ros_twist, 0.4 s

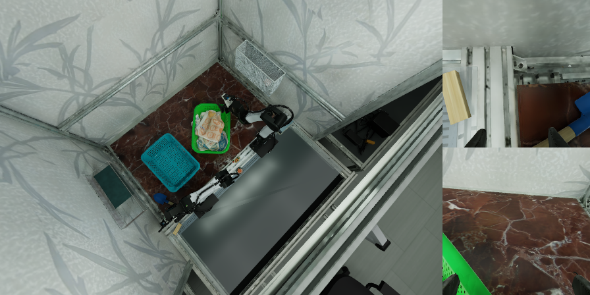R 388 -278 131, 95 -6 -32, -3 -100 9, 92. L 37 498 98, 11 64 -76, 99 -5 10, 50. Camera -67 167 1302, 17 -16 -97, -68 -73 0

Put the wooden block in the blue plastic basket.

right_twist: {linear: {x: 0.000, y: 0.000, z: 0.000}, angular: {x: 0.00, y: 0.00, z: 0.00}}
right_gripper: {position: 0.092}
left_twist: {linear: {x: -0.119, y: 0.017, z: -0.037}, angular: {x: -0.16, y: 0.14, z: 0.61}}
left_gripper: {position: 0.050}
